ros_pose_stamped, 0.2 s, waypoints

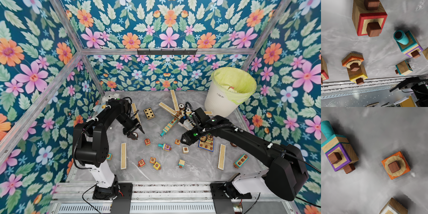R 243 -87 127, 6 43 -90, 60 -74 -31, 58. L 267 183 133, -29 -53 -80, 54 -78 32, 50. Camera -46 62 799, 62 0 -78, 0 -100 0
right_pose: {position: {x: 0.2434, y: -0.0873, z: 0.1273}, orientation: {x: -0.926, y: -0.302, z: -0.099, w: 0.202}}
right_gripper: {position: 0.0577}
left_pose: {position: {x: 0.2668, y: 0.1826, z: 0.1334}, orientation: {x: 0.917, y: 0.239, z: -0.218, w: 0.234}}
left_gripper: {position: 0.0504}

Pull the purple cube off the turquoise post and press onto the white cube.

right_pose: {position: {x: 0.2332, y: -0.0464, z: 0.1141}, orientation: {x: -0.822, y: -0.507, z: -0.203, w: 0.159}}
left_pose: {position: {x: 0.2667, y: 0.1825, z: 0.1334}, orientation: {x: 0.917, y: 0.239, z: -0.218, w: 0.234}}
left_gripper: {position: 0.0510}
